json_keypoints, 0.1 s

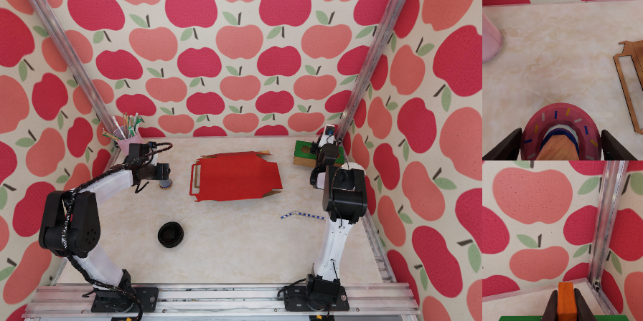R 576 -428 177, 97 -24 3, -24 -97 1, 14. L 456 271 104, 65 -5 -76, -8 -100 0, 73. Camera -139 -82 861, 65 1 -76, -1 -100 -2
{"right": {"points": [459.6, -399.0, 173.3, 580.1, -411.7, 176.5, 571.8, -444.8, 176.9]}, "left": {"points": [378.1, 276.7, 195.5, 452.2, 224.0, 104.3, 459.5, 317.1, 104.3]}}

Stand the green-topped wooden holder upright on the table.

{"right": {"points": [458.0, -393.7, 186.2, 575.7, -410.8, 205.4, 571.1, -430.3, 205.5]}, "left": {"points": [378.0, 276.7, 195.6, 452.3, 226.3, 104.4, 459.3, 314.5, 104.4]}}
